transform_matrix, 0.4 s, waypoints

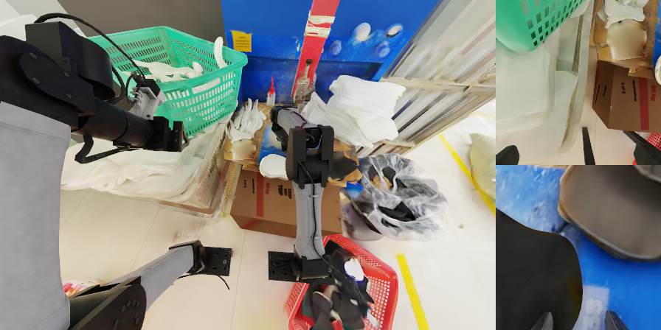R 470 -199 23, 1 -54 -84, -100 -4 1, 43. L 274 218 311, 49 0 -87, 0 -100 0, 92. Camera 47 -17 583, 51 7 -86, 6 -100 -4
right matrix: 0.042 -0.999 0.011 0.470 -0.838 -0.041 -0.544 -0.199 0.544 0.014 -0.839 0.023; gripper: 0.043
left matrix: 0.874 -0.003 0.487 0.274 0.000 -1.000 -0.005 0.218 0.487 0.004 -0.874 0.311; gripper: 0.092

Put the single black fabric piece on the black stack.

right matrix: 0.043 -0.999 0.018 0.471 -0.841 -0.046 -0.539 -0.205 0.539 0.008 -0.842 0.013; gripper: 0.042
